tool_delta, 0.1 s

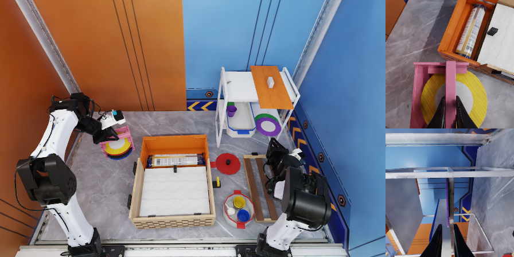R 344 724 548, 5 3 100, -2 100 -3, 16. L -328 677 541, 48 85 23, 40 3 -92, 14. Camera 891, -1 76 65, 100 1 0

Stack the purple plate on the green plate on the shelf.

R499499500500500500499 L480520505497506510486
